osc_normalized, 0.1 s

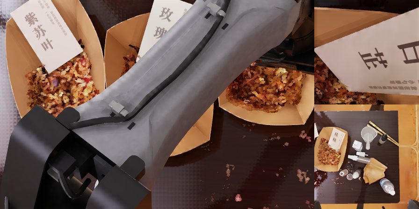R 273 -272 319, 47 1 -88, 1 -100 -1, 92. L 380 -25 29, -1 1 -100, -20 -98 -1, 22. Camera 173 -61 752, 20 25 -95, 5 -97 -25

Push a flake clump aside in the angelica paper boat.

[0.000, 0.000, 0.000, 0.000, 0.000, 0.000, -1.00, 0.000, 0.002, -0.001, 0.000, 0.000, 0.000, 0.51]
